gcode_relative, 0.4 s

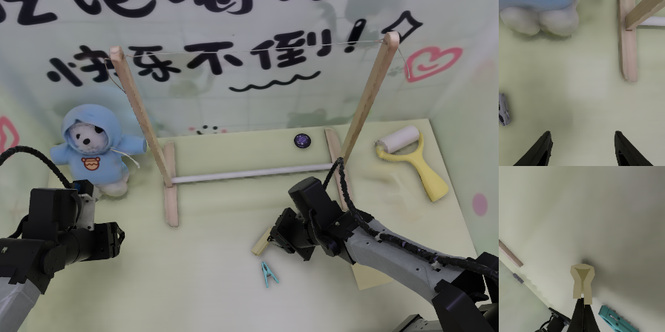R 240 -76 36, 13 57 -81, -55 -64 -54, 1. L 248 266 117, 37 -12 -92, -1 -99 13, 61. Camera 32 -18 852, 43 -2 -90, -7 -100 -1

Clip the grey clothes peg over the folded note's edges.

T1 G91 G1 X5.8 Y7.0 Z-2.2 A2.8 B-2.6 C-0.3 S0.0
T2 G91 G1 X10.7 Y44.3 Z-6.6 A2.4 B7.4 C3.5 S61.4
